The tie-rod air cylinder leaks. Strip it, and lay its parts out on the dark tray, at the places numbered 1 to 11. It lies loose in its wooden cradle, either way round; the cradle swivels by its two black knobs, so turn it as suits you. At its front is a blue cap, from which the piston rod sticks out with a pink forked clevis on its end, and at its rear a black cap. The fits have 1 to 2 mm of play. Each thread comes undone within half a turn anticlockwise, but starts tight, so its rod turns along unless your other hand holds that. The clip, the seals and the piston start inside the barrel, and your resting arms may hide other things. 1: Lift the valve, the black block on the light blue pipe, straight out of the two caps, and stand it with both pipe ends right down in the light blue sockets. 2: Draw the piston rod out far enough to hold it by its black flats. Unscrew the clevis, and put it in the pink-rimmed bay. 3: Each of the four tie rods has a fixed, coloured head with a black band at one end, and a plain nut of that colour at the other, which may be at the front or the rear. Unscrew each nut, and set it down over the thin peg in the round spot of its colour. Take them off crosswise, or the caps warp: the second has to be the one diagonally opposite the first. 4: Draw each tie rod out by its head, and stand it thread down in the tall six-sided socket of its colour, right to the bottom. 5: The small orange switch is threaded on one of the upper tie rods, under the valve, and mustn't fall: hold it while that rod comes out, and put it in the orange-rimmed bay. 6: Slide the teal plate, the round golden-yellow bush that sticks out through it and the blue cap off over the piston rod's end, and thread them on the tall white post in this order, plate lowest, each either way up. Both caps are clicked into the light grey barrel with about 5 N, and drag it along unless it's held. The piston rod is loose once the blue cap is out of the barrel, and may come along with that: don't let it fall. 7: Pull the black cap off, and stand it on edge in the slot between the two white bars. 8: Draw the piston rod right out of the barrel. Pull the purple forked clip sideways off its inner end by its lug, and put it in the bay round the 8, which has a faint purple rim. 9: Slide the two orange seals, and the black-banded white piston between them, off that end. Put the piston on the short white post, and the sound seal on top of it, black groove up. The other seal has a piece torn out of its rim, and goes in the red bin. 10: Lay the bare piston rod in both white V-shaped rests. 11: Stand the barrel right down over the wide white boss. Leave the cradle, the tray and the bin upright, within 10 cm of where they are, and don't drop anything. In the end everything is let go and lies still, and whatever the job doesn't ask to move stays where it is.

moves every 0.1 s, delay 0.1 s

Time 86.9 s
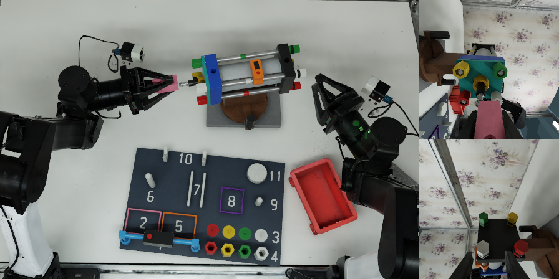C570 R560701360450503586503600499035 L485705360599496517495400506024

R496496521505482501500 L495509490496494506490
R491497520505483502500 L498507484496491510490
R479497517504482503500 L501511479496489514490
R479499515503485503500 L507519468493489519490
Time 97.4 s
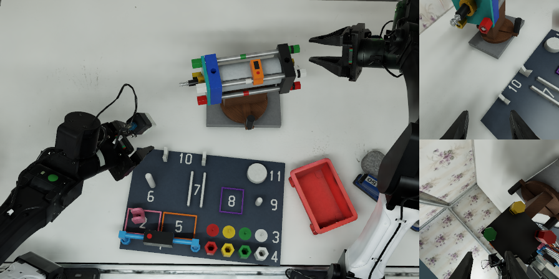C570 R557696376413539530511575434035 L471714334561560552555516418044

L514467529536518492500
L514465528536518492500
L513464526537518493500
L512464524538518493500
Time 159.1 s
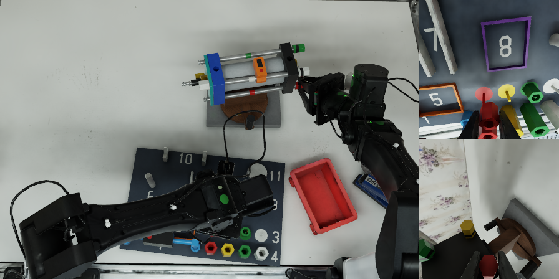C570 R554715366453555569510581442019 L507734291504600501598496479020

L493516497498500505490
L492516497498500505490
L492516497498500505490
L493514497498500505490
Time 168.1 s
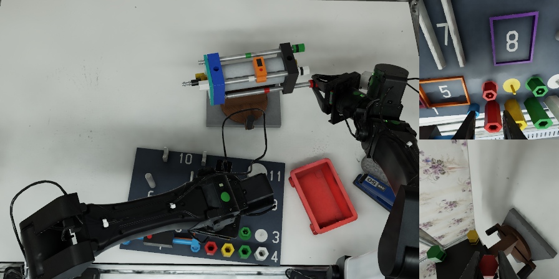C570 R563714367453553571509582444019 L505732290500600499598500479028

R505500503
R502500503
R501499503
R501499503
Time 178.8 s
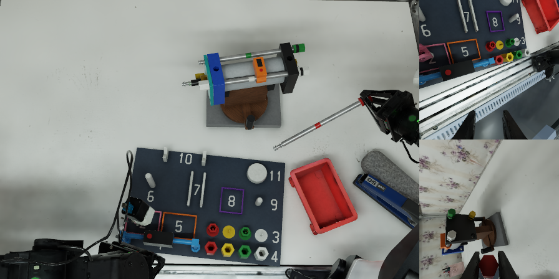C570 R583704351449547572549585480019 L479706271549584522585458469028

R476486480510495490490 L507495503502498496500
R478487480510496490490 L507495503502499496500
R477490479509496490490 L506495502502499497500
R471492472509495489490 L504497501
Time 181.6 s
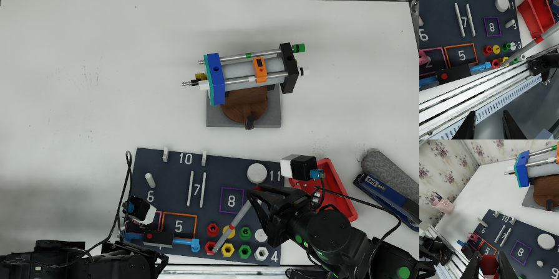C570 R521684297436543564577544546019 L480705272551582524585456470028

R491475495512508500490
R494476497513509500490
R492475496513508499490
R489474492513505500490
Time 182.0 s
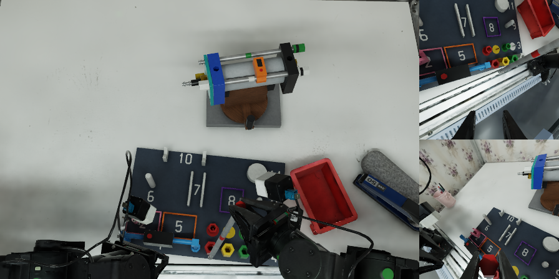C570 R513681290437543565577533554019 L480705272551582524585456470028

R488475492513504499490
R493479496513504499490
R493478495513503499490
R497478499511503501490
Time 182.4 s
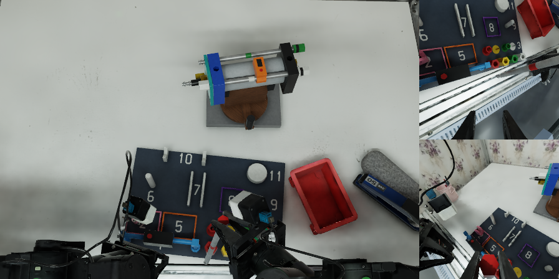C570 R506679284436542565576522561019 L480705272551582524585456470028

R498482500512503500490
R499483501512502500490
R498484500512501500490
R498483501511501500490
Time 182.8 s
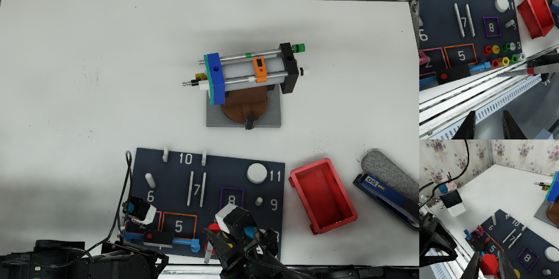C570 R503679281436542565575513565019 L480705272551582524585456470028

R499482502510502502490
R499483503510501502490
R499486503511500501490
R500487504511500501490
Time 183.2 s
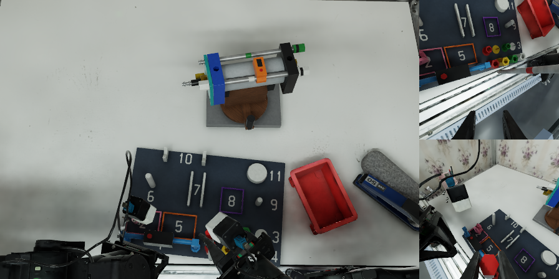C570 R501679279436542565572504569019 L480705272551582524585456470028

R501488504509501502490
R502489505507503503490
R503490506506504504490
R503491506505504505490
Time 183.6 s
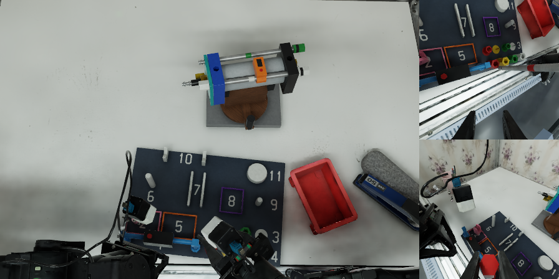C570 R501679279435540564570499571019 L480705272551582524585456470028

R503490506504505505490
R504491506503504505490
R504492505502504504490
R503495504502503503490
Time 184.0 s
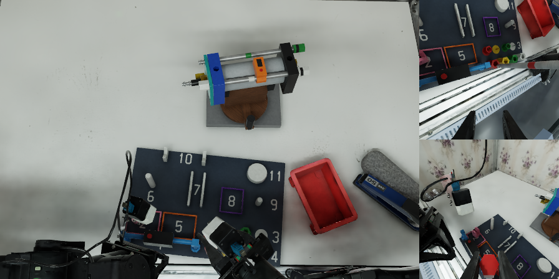C570 R501677279435537567571499570019 L480705272551582524585456470028

R502499502
hold
hold
hold
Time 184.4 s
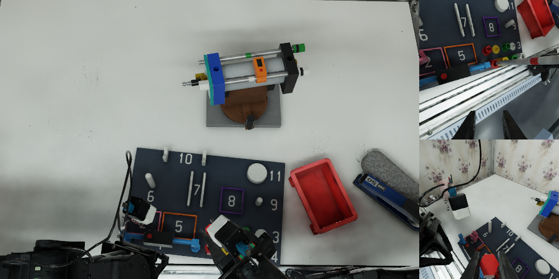C570 R502676280436534569573499568019 L480705272552582524585456470028

hold
R501504499499499499490
R502506499
R504509499498499498490
R504508499
R503506499
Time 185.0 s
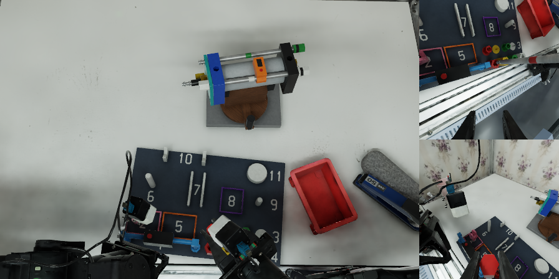C570 R502677280436535569573499568019 L480705272552582524585456470028

R502506498
R501505498
R501505498
R501505498
R501505498
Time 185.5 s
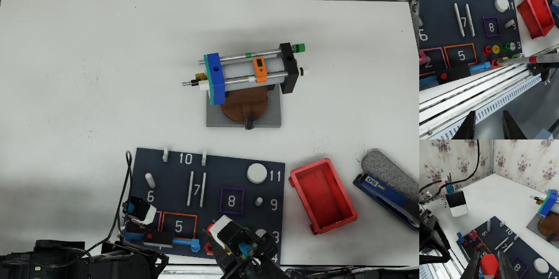C570 R503677281436535569573499568019 L480705272552582524585456470028

R500504498
R500503498
R500502499
hold
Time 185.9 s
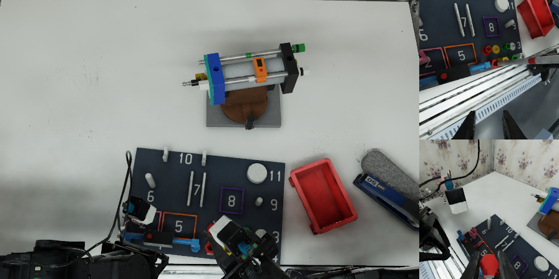C570 R503678280436536568573499569019 L480705272552582524585456470028

hold
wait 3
R501501500
R501502500501501501490
R501502500
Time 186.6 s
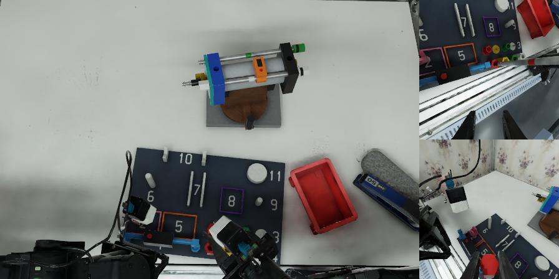C570 R503679280436537568572499569019 L480705272552582524585456470028

hold
R500500501
R500501501
R500503501
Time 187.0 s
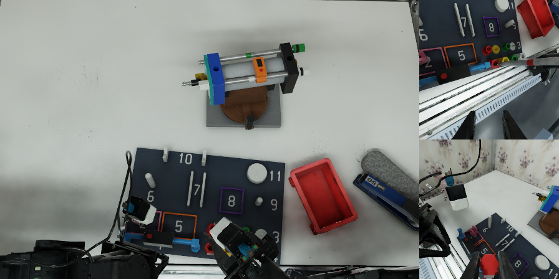C570 R503680280436537567572499569019 L480705272552582524585456470028

R499504501
R499506501
R499507501
R499509501
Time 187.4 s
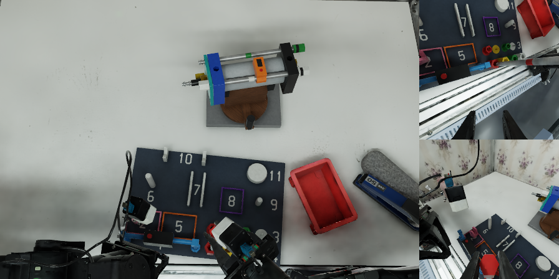C570 R503680280436535568573500569019 L480705272552582524585456470028

R500510500
R500509500
R500507500
R500505500
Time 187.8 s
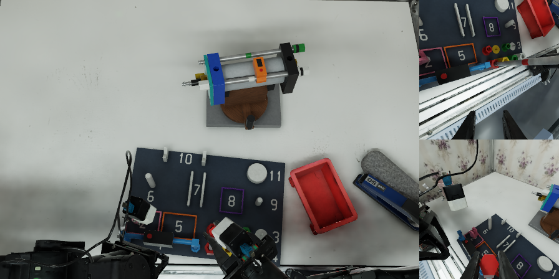C570 R503681280436534569573501568019 L480705272552582524585456470028

R500504500
R500504500
R500504500
R500504500
R500504500
R500504500
R501503500
R501503500
R501502500
R501502500
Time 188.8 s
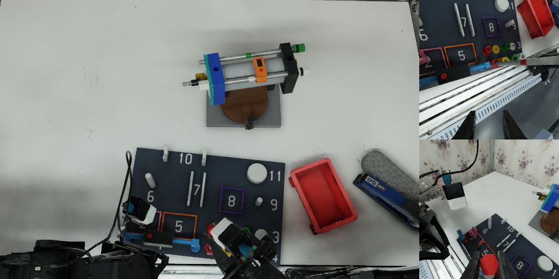C570 R503682280436535569573500568019 L480705272552582524585456470028

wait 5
R501504501500500499508
R500507502
R500510500
R499507500
R499504501501501503500
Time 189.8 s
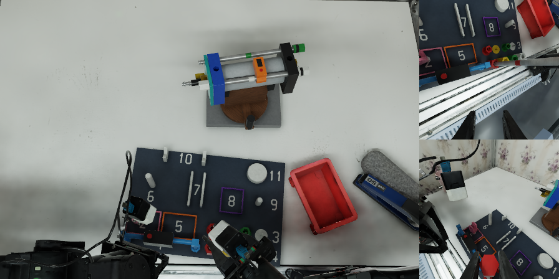C570 R503686279436538567572498570019 L480705272552582524585456470028

R499503502501501504500
R499498503501502505500
R499496503501502505500
R498496503501502505500
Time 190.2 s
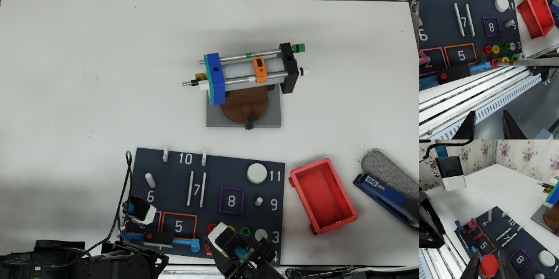C570 R503690279436539566571498570019 L480705272552582524585456470028

R498499502501502505500
R498502502501502504500
R498502502501502503500
R499502502501502502500
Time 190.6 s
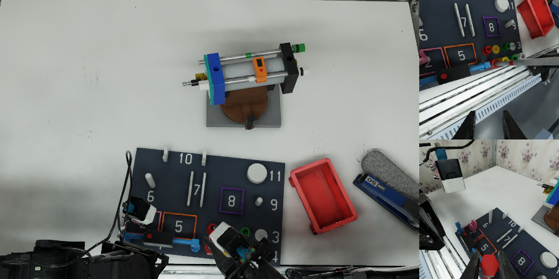C570 R503690279435537567572499570019 L480705272552582524585456470028

R499501502
hold
hold
hold
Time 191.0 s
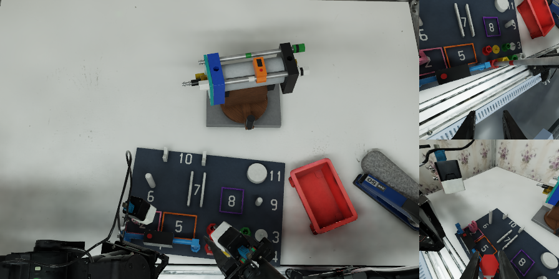C570 R503690280435536567572500569019 L480705272552582524585456470028

hold
hold
hold
hold
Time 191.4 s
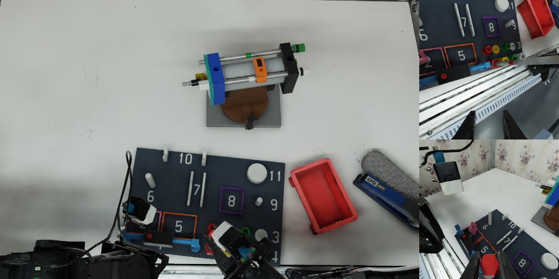C570 R503690280436535568573500569019 L480705272552582524585456470028

hold
hold
hold
R500501499500500500514 L500500501504503500500
